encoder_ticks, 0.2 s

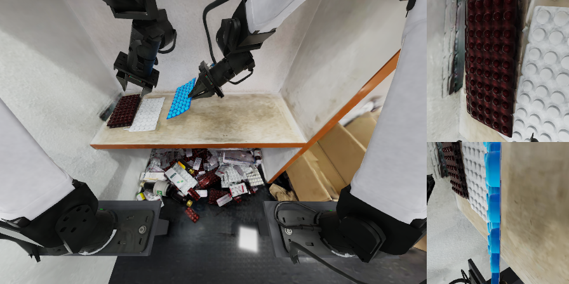R joints 24 122 83 -33 -54 29, 353 73 455, -14 82 -55, 1 -56 -83, 5. L joints -11 113 83 -64 -37 -20, 368 263 465, 9 61 -79, 16 -79 -59, 41. Camera 1 1 688, 58 1 -81, 0 -100 -1
2316,3432,2997,1672,1438,2374,5,1919,3332,2996,1325,1625,1825,41

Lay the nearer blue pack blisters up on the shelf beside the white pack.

2319,3438,2992,1686,1437,2375,1,1910,3316,2971,1315,1632,1787,42
